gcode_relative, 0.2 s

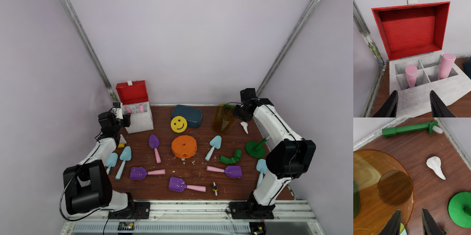R 469 -329 191, 45 -21 -87, -51 -86 -6, 27. L 466 383 217, 95 -3 -32, -5 -100 -3, 48. Camera -49 63 800, 64 1 -77, 0 -100 -1

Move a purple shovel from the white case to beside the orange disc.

T1 G91 G1 X0.0 Y0.0 Z0.0 A0.0 B0.0 C0.0 S26.5
T2 G91 G1 X0.7 Y-0.2 Z-0.5 A0.0 B0.0 C0.0 S48.5
